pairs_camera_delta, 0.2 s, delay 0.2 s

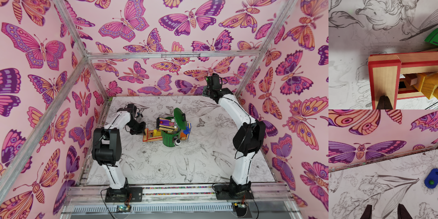R 309 -126 925, 20 -22 96, 97 17 -16, 30. L -134 163 915, 43 58 70, 91 -27 -33, 0. Camera 888, -1 -62 -78

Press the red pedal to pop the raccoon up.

R: position x=+54 y=+19 z=+46 rotation rx=-3.5 ry=-1.2 rz=-0.1 grip=+1 | L: position x=+5 y=-9 z=-12 rotation rx=+0.5 ry=-0.7 rz=+0.2
